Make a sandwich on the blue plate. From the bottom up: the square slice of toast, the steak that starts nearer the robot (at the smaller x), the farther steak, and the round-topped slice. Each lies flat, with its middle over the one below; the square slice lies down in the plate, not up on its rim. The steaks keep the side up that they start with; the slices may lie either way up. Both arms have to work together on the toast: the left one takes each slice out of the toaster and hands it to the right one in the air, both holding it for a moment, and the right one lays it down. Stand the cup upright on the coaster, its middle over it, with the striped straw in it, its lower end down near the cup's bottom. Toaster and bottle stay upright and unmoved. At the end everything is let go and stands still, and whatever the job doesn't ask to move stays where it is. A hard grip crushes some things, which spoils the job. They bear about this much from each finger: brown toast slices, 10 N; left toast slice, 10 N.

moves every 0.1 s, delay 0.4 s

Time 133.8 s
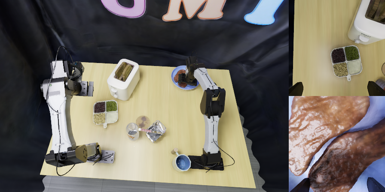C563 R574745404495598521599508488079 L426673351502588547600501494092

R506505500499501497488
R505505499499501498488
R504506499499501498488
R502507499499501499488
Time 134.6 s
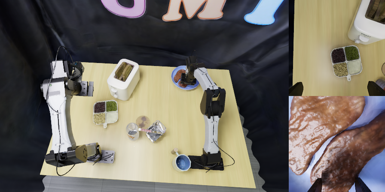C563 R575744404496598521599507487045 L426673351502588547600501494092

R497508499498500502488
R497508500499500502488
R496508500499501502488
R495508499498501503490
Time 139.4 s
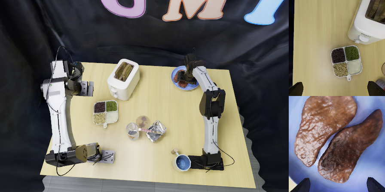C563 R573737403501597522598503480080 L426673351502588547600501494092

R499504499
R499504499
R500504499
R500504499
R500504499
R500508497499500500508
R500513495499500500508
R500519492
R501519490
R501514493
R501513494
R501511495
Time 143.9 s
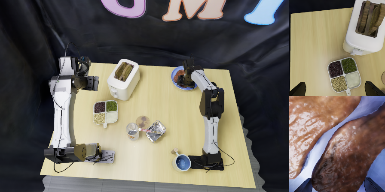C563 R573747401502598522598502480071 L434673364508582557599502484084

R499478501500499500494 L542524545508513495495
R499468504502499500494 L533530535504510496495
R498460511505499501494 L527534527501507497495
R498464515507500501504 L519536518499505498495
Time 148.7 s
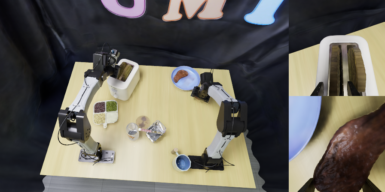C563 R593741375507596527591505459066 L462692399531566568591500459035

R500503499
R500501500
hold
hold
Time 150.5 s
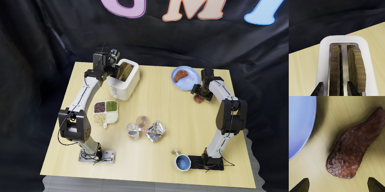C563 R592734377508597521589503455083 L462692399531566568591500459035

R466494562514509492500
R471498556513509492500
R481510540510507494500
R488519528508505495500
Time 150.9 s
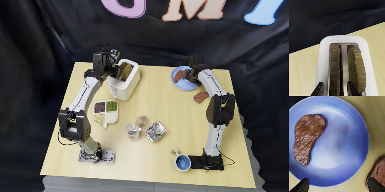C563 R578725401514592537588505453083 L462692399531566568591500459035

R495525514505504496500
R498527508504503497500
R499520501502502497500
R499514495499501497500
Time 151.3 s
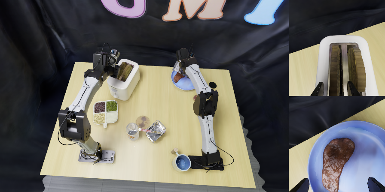C563 R569729418522587545586505449083 L462692399531566568591500459035

R498502498
R497499499
R497499499
R497499499
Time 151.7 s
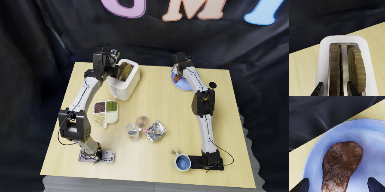C563 R569737421524585547585506447083 L462692399531566568591500459035

R497498499
R498497500
R500497500
R501497501
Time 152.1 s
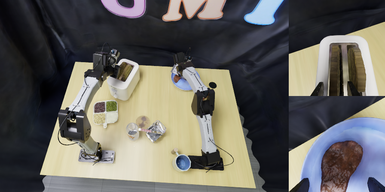C563 R569738421525585547584505447083 L462692399531566568591500459035

R501498500
R500497500
R500497500
R500496501
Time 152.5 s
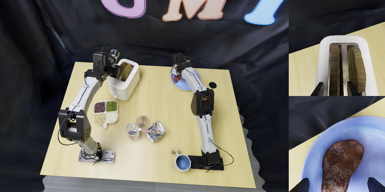C563 R568738421526584547585504447083 L462692399531566568591500459035

R500496501
R500501500500500500494 L501507505
R500506499500500500494 L503513509
R499511498500500500491 L504521511
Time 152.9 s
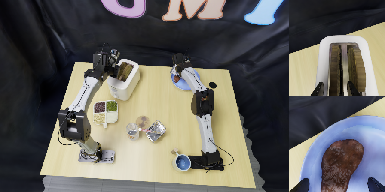C563 R568738421526584547584504447083 L462692399531566568591500459035

R500514496500500500494 L505524509
R499513497 L504523508
R499510498 L503521507
R499504500 L502521507
R499503500 L501522507
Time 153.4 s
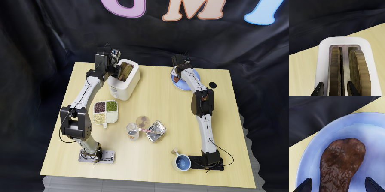C563 R568742421526584547584504447074 L463696402532565569591500458035

R498501499 L500516504
R498501498 L499509502
R498501498 L499502501
R498501498 L499500502
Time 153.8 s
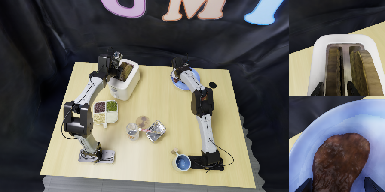C563 R569746420527584547584504446072 L464703405532565569591499458035

R498501498 L499500502
R498501498 L498500501
R498501498 L498500501
R498501499
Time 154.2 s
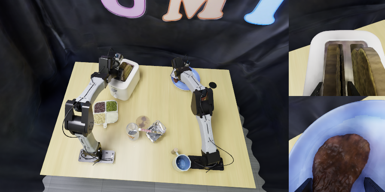C563 R569747420527584548584504446072 L465706405532566568591499458035

R498500499
R498500499
R498500500
R498500500
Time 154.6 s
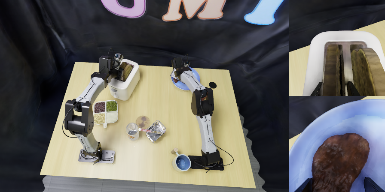C563 R569747420527584548584504446072 L465706405532566568591499458035

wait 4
R498500500500499500494 L500500500500501500495
R498500500500499501494 L500500500500501500495
R500500500500499500488 L500500500500501500495
R501500500500500500488 L500499501500500500495
R502500500500500500488 L500499501500500500495
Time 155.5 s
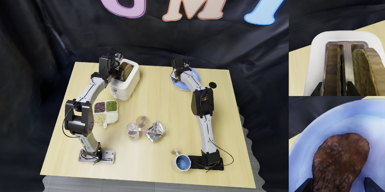C563 R569747420527584548584504446071 L465706405532566568591499458034

R503499501500501499488 L500499501500500500495
R503499501500501499488 L500498501500500500495
R503499501500500499488 L499498501501500500495
R503484501500500499488 L500498501501500500495
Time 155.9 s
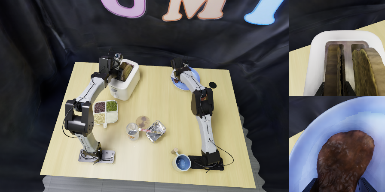C563 R567747420525584548585505447057 L465707405532566568591499458026

R503470501500501500488 L500498500501500500495
R500455497502501500488 L500498500500500500495
R495443497506501501494 L500498500500500500495
R489437476507501501494 L500484501501500500495
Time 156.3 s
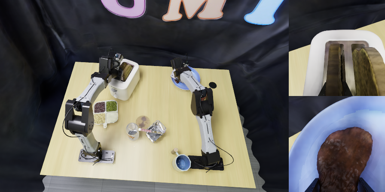C563 R567747419525585547585504447052 L465707405532566568591499458019

R482433458508501502494 L500470501
R476445437507502501504 L500455502
R474462429506504501500 L500443504504500500509
R477490428504505500500 L499437502505500500500
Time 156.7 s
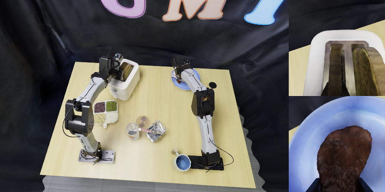C563 R568740415526587542585499447051 L465707405532566568591499458014

R480509431504505500500 L498436499505500499500
R486526444503506500500 L496435492505500499500
R490534454503506500500 L493433487505500499500
R496541472504506500500 L492437484505500499500
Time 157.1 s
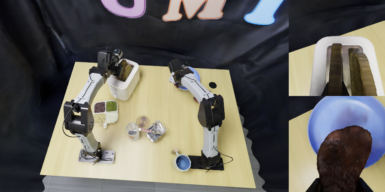C563 R558723393524586546587502451051 L465697405531569565591498458014

R500546482504506499500 L493437484506501499500
R504538492503505499500 L494452488506501499500
R506534497501505498500 L495466493507501499500
R507526498500504497500 L496480495505501499500
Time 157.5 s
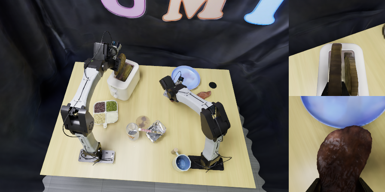C563 R550733374523585546587503451051 L464682402531570564591498458014

R507519498500503497500 L496484494504501499500
R506511499500503497500 L497484494503500499500
R505509500500503497500 L497484494503500499500
R505508501500503497500 L497484494503500499500
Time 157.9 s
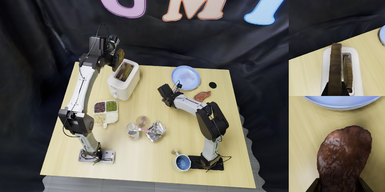C563 R549743371523584549586506449051 L463672400531568566591499458014

R505508501500503497500 L498485496504500499500
R504507501500502498500 L499489497
R502503501 L500496499
L501501501
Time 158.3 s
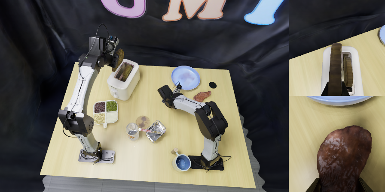C563 R549745370524584548586506449051 L463670400532568566591499458014

L500503502
L500503502
L500503502
L500503502
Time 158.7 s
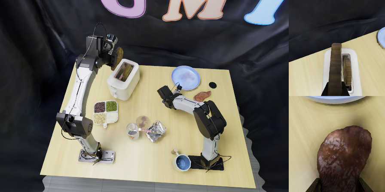C563 R550747370526584548585504447051 L462667398532566568591499458014

L500503502
L500503501
L500503501
L500504501
R500500500500500500518 L510504502496501496500
R500500500500500500518 L520506503493502491500
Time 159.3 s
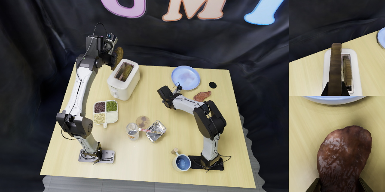C563 R550747370526584548585504447051 L462667399532565569591499458014

R500486500500500500511 L538509505488504483500
R500472500 L552514506484504477500
R501458502502499503500 L566517505481506473500
R499445508507499509500 L571518503479506471500
R504437510510496520500 L571517503478506470500
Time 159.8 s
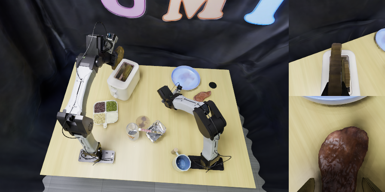C563 R551747370526584548585503447067 L464666400535565567590495457014

R510438509511494528500 L571517502478506469500
R517447504511491534500 L571517503478506469500
R517459497509487536500 L570518500476506469500
R513466493508484537500 L569519499475506470500
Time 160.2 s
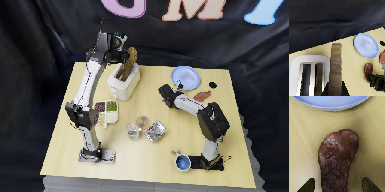C563 R551738370525584548585506447067 L482671402554564554583468455014

R510467492509482539500 L569521498474506470500
R507464492510480540500 L568525497472507471500
R505462491511479541500 L566533495468507472500
R503460490512478542500 L565542495465508473500
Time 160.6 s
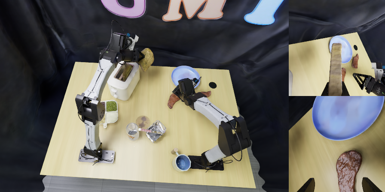C563 R562719375492575566574548453067 L505675406577550539563435459014

R502459488512478543500 L564546495463508474500
R501459487511478543500 L561547494463508476500
R501462487508478542500 L558547494463508478500
R498473490502479536500 L546544494465507483500
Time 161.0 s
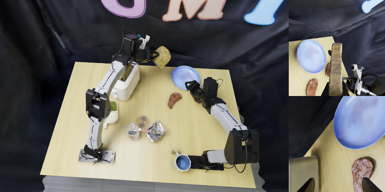C563 R570710378465556575556577468067 L524675408591529529539416463014

R496481492496481531500 L537540495468506488500
R487487498493485523500 L522528497476504494500
R483491504492488516500 L513515498485502497500
R476493512494492510500 L508504498492501498500
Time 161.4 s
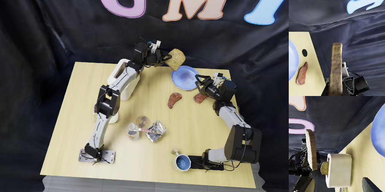C563 R577693381441517579525597498067 L542681408598506517509403479014

R470489518498494505500 L507501497496501499500
R477490512500496502500 L507504497496501500500
R490491507 L507505497497501500500
R498493503 L507505498
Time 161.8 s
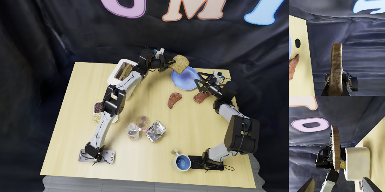C563 R575690383431504572502600497067 L548690407599502513502400499014

R499493502 L505507498
R499494501 L503507500
R498493501 L500506501
R498495500 L499504501
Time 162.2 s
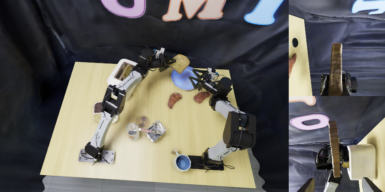C563 R569689387428503569499600496067 L549688407599501513501400501014

R498497499 L499502501
R498499499 L499502501
hold
R499499499
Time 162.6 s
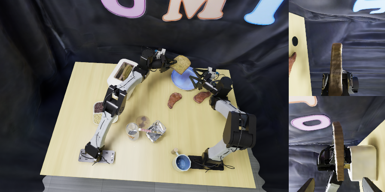C563 R569688388428502570499600496067 L550690406599502512501400502014

hold
hold
hold
hold
R498502503502500502494
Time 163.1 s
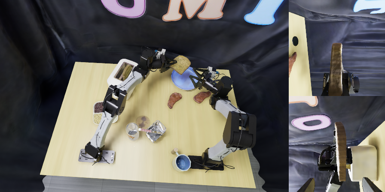C563 R569688388428502570499600497067 L550690406599502512501400503014

R496503506503500504494
R494508509503500505488
R494511510501500506488
R493509512500501506488
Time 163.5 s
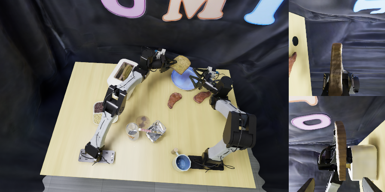C563 R569688388428501569499600497066 L550690406599502512501400503014

R492506514499502506488
R489500516499502504488
R488498518499503503488
R487497518500503502489
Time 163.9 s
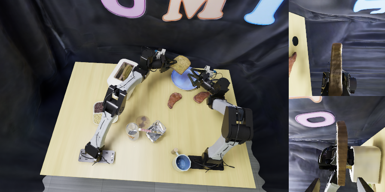C563 R566689390426494567496600504051 L550690406599502512501400503014

R487499519499504501494
R494502514499504501500
R500501509500504501500
R504501505500504501500
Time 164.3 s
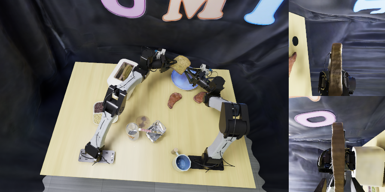C563 R562689394425492566493600504033 L550690406599502512501400503014

R503500504500503500500
R503500504500503500500
R503500504501503500500
R503500503
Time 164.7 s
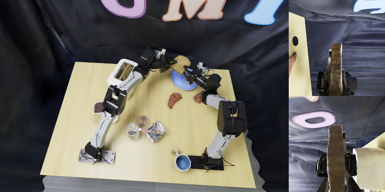C563 R558690398426492566492600503029 L550690406599502512501400503014

R502500502
hold
hold
hold
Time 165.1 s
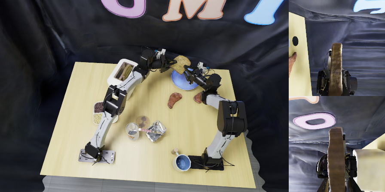C563 R559690398427492568492600503029 L550690406599502512501400502014

hold
R500501500500500500495
R500501500500500500495
R500500500500500500495
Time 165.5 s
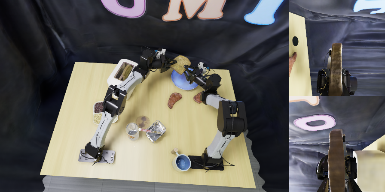C563 R559690399428492569492600503029 L550690406599502512501400502014

R500500499500500500495
R500500499500500500495
R500500499500500500495
R500500499500500500495
R500500500500500500495
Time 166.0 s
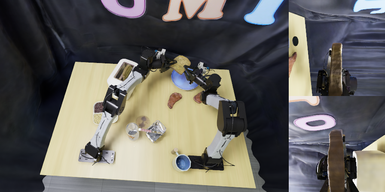C563 R559690399428492569492600503022 L550690406599502512502400502014

R500500499500500500495
hold
hold
hold
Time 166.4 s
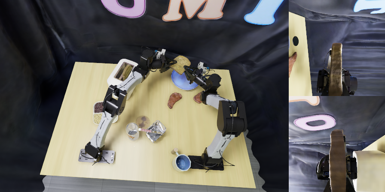C563 R559690399428492569492600504016 L550690406599502512502400503014

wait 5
L500499500500500500536
L500499500500500500536
L485499498500500500517
L470499495
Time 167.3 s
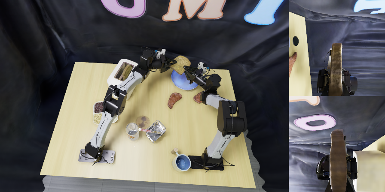C563 R559690399428492569492600504014 L550690406599502512502400503014

R510503492 L459493491
R520501487500501500500 L449476491504500499500
R531507493497503496500 L446468490508498504500
R532512500494503492500 L449462484513498509500
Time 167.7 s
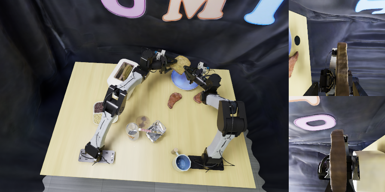C563 R559690398428492568492600503014 L549694406599503512503400504049

R526516510491501485500 L455451478523498516500
R522517519491500480500 L458444477532497522500
R520508528496497477500 L458445481538496526500
R519506534499495476500 L456452487541495529500
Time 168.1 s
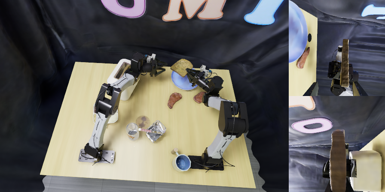C563 R567697397431500572494600495014 L531700404598513515511401512050

R519519538497493476500 L453460492540495532500
R519532537493491477500 L451464495539494534500
R517536532496491481500 L449463498539495535500
R516534527501492485500 L447460499538495536500
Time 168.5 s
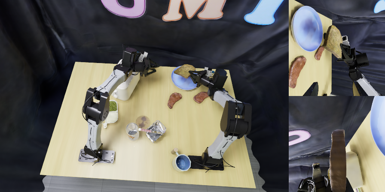C563 R572705402432526569509596473014 L520691397592533519534406498050

R511535517503494491500 L445462499536496537500
R507537509503496495500 L443465499534496537500
R505525505502498498500 L441471499531497538500
R504514501 L439478497529497538500
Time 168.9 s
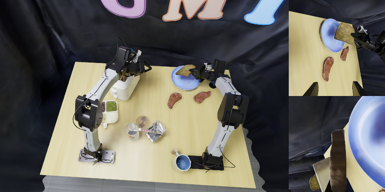C563 R577717411434549557530587460014 L506689393576556533564427476050

R503510498 L441487498524497534500
R503509498 L443492498519498528500
R503509498 L456497503515498519500
R503509497 L468501504511499512500
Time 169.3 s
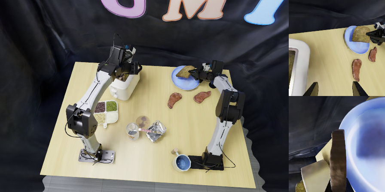C563 R579725415436552556538586465014 L488682392550567555586469459050

R502509498 L485508506508500507500
R501507498 L494513508506500504500
R499504498 L497504506505499502500
R498501498 L497499502
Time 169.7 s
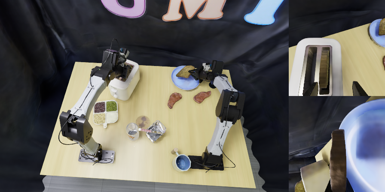C563 R579726415436552557538586465014 L476686393536568564590493457050

R498499498 L497495501
R499499498 L498495501
L498494501
L498494501
